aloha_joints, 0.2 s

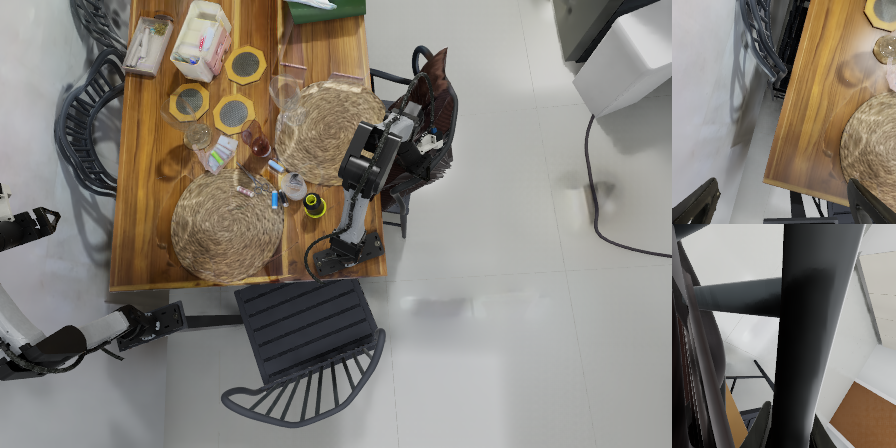R joints -46 116 66 -48 34 18, 144 -598 -1, -49 -31 -82, -72 -38 58, 22. L joints 12 77 98 -83 7 12, 275 350 314, 48 -2 -87, -3 -100 0, 93. Camera -186 -342 1160, 24 3 -97, -33 -94 -11
[0.212, 1.336, 1.712, -1.457, 0.117, 0.211, 1.00, -0.803, 2.027, 1.144, -0.829, 0.597, 0.305, 0.24]

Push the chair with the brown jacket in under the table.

[0.212, 1.336, 1.712, -1.457, 0.117, 0.211, 1.00, -0.839, 1.953, 1.091, -0.831, 0.556, 0.424, 0.00]
